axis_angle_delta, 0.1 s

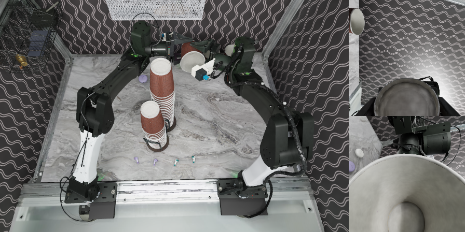R 456 -108 307, 48 87 -11, 23 0 97, 75. L 495 -96 297, 4 -100 -3, 23 -2 97, 66. Camera -46 -25 830, 43 -1 -90, -2 -100 0

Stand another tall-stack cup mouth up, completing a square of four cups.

right position: 0.0 0.0 0.0; rotation: 0.29 0.29 -0.91 0.1; gripper: 7.3
left position: 0.0 0.0 0.0; rotation: 0.70 0.17 0.69 0.1; gripper: 6.6
